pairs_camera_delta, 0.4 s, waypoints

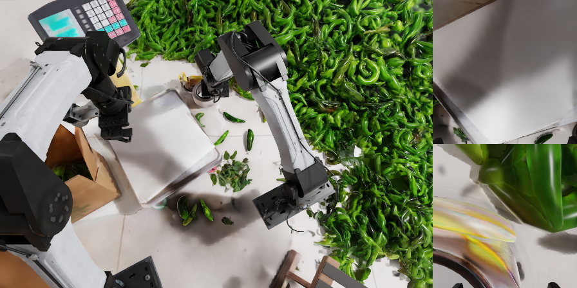R -4 -207 945, 0 0 100, 100 -3 0, 57. L -236 -52 616, 0 40 92, -16 -90 40, 87. Camera 830, -1 -38 -93

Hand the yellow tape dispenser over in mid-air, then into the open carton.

R: position x=+0 y=-6 z=+2 rotation rx=+0.9 ry=-0.4 rz=-0.4 grip=-22 | L: position x=+0 y=-1 z=+0 rotation rx=+0.2 ry=+0.1 rz=-0.2 grip=+1
